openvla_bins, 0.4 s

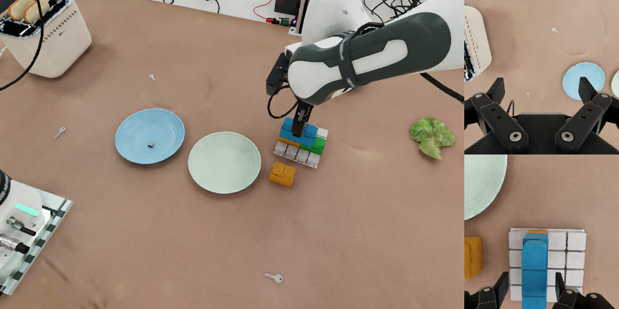R 181 -76 791, 1 56 83, 40 -76 51, 58. L -339 -520 650, 0 54 84, 92 33 -21, 88. Camera 719, 0 -55 -84

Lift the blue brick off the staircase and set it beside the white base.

129 133 133 128 128 128 166 128 128 128 128 128 128 255
